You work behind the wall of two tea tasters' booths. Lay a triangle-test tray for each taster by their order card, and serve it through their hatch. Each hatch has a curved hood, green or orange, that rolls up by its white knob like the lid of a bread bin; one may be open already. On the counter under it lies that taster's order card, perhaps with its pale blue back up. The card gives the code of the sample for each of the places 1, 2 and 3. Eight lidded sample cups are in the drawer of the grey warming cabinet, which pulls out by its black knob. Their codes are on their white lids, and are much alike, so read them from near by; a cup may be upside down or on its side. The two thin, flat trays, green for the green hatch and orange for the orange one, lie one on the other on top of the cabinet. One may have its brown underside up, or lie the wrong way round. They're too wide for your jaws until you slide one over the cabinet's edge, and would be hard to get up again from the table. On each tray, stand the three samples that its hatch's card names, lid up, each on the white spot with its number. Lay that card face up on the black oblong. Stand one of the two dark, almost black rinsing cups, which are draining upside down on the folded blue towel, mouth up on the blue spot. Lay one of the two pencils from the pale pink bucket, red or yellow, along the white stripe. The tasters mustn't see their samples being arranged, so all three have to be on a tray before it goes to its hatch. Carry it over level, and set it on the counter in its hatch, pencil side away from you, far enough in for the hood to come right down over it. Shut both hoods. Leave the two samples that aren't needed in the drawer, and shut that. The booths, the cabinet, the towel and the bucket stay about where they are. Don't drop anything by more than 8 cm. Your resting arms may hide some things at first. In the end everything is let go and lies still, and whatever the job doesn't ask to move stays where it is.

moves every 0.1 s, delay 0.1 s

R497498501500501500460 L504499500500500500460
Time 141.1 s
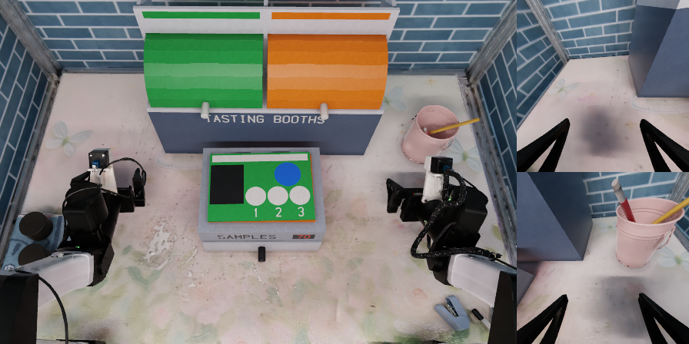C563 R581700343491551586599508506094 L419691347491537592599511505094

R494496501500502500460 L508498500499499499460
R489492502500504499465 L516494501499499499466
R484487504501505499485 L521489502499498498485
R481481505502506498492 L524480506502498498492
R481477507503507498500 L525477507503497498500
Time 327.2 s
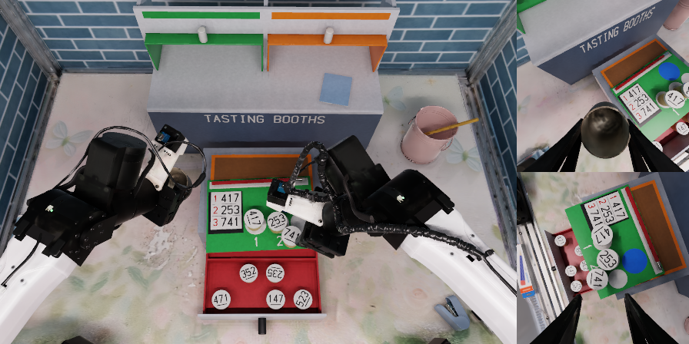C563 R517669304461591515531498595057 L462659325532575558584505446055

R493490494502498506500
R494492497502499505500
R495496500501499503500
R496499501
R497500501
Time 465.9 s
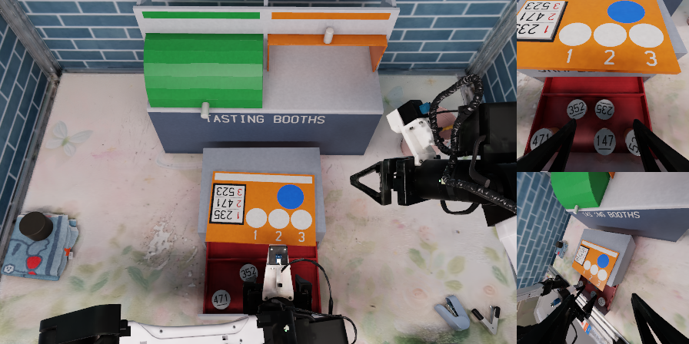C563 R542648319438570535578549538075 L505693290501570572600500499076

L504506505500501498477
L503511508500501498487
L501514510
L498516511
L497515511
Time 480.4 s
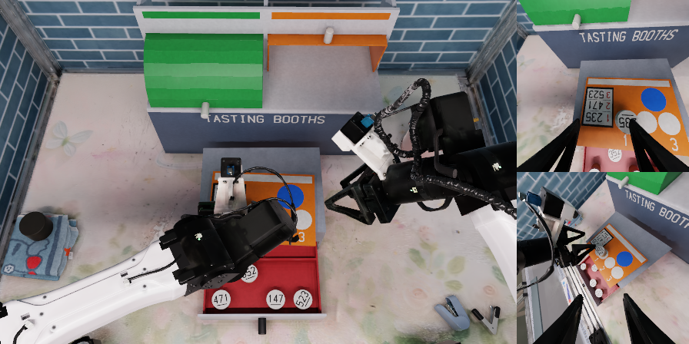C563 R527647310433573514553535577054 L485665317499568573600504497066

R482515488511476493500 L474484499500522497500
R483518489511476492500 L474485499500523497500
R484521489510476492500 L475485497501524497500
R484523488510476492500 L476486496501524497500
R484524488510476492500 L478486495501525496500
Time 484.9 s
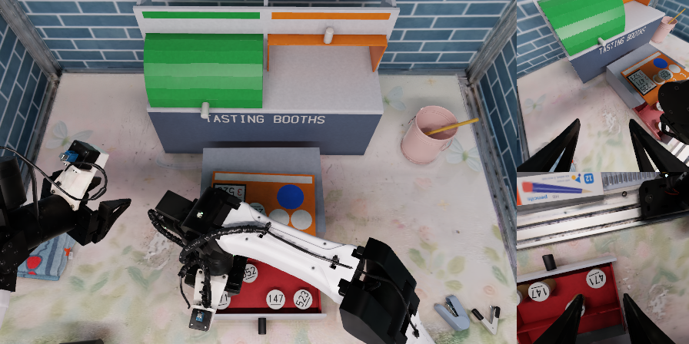C563 R478695281488595472402493518054 L438650317545562564581501441066

R506503497498499496500
R504500498
hold
hold
hold
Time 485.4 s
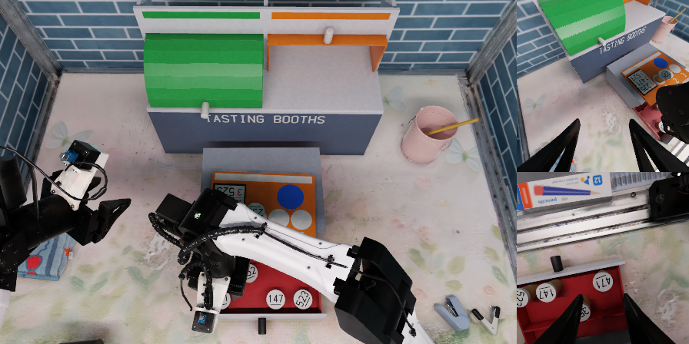C563 R480696280493595470401498517054 L438650317545563564581501441066

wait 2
R497503501501502502500
R494506501501504502500
R494511500501505502500
R495514499501506502500
R496514498501506502500
R495511498501506503500
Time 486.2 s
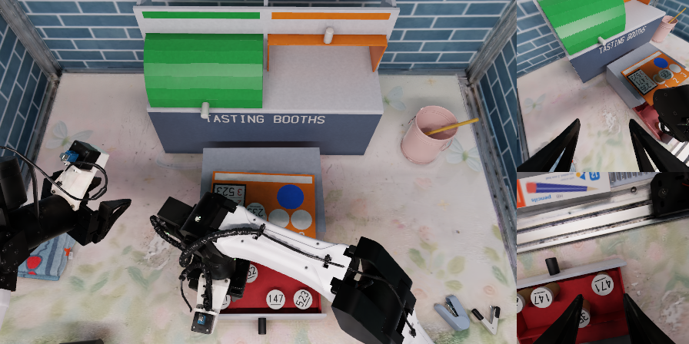C563 R480700279493595470402499520054 L438651317545563563581501441066

R494507499502506504500
R494503499502505504500
R496500498501504503500
R498497498501503503500
R499496498501502503500
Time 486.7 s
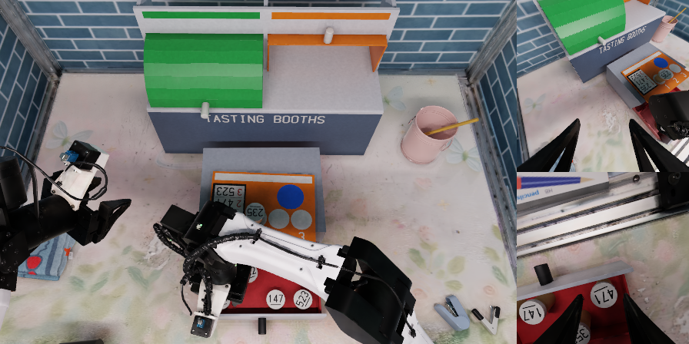C563 R480705279493595470403500524054 L438651317545563563581501441066

R499495498501502503500
R497493499501502504500
R497492500501502504500
R497492500501501504500
R497492499501501504500
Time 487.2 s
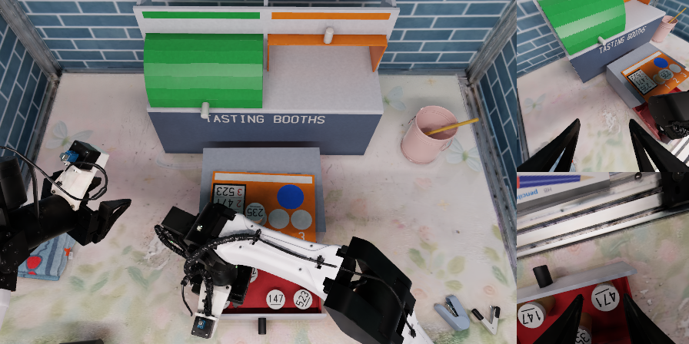C563 R480706278493595470403501524054 L438651317545563563581501441066

R497492499501501503500
R498494499
R498497499
hold
hold
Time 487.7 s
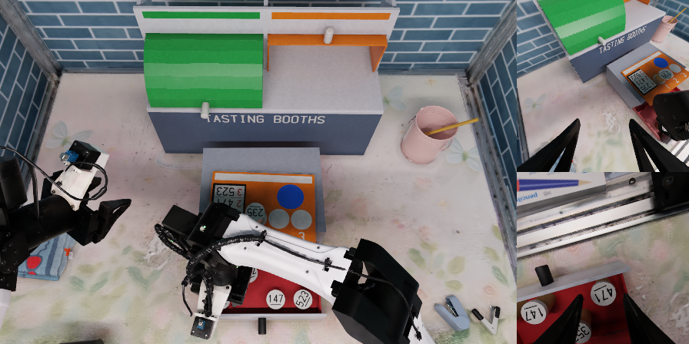C563 R479704278490595472403498525054 L438651317545563563581501441066

hold
R500502499
R499503500
R498506501500500501500
R498509501
R499509501
R499509501
R499510501
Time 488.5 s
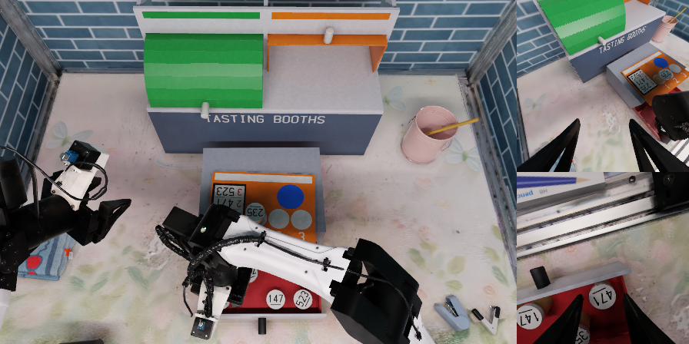C563 R479705278489595472403497525054 L438651317545563563581501441066

R499511501
R501510500
R502509499499500499500
R502508499
R501506500
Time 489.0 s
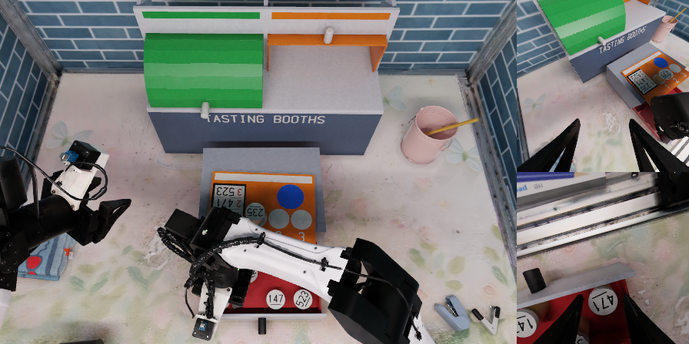C563 R479707278489595472403497525054 L438651317545563563581501441066

R500505501
R501505501
R501505500
R501505500
R501505500
R501505500
R501504500
R501504500
R501504500
R501504500
R501503500
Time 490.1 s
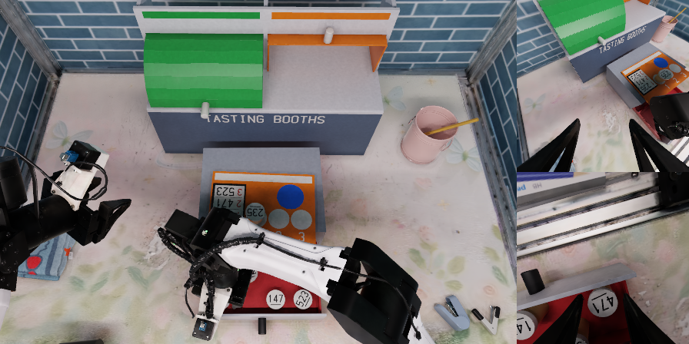C563 R479708278489595471403497525054 L438651317545563563581501441066

hold
hold
hold
R500500500500500500495
R500500500500500499495
R500500500500500499490
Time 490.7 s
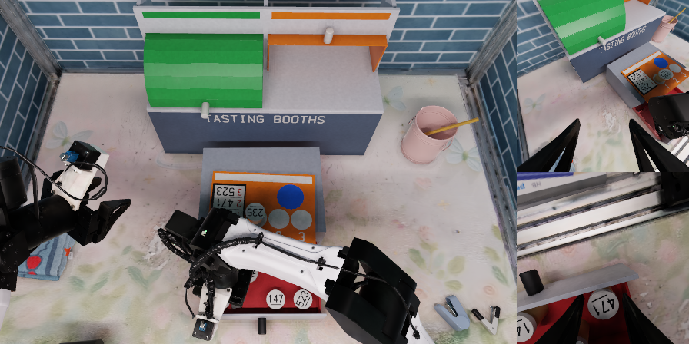C563 R479708278490595471403497525051 L438651317545563563581501441066

R500500500500500500490
R500498501500500500490
R500498501500500500490
R500498501500500500490
R500498500500500500490
